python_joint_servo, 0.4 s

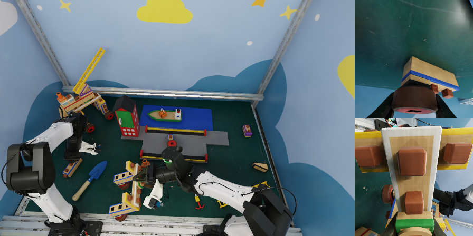R joints 52 78 43 7 -41 -104, 149 59 177, -10 92 -38, 7 38 92, 31. L joints 6 102 70 -60 -22 82, 296 403 61, -8 37 -93, -97 -24 -1, 51. Camera -115 -76 901, 62 -1 -78, 3 -100 3
right.servo_j([0.913, 1.370, 0.744, 0.118, -0.711, -1.807])
right.gripper.move(0.031)
left.servo_j([0.103, 1.780, 1.215, -1.042, -0.380, 1.431])
left.gripper.move(0.051)

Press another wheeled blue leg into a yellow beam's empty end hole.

right.gripper.move(0.000)
left.servo_j([0.087, 1.709, 1.141, -1.057, -0.370, 1.406])
left.gripper.move(0.011)
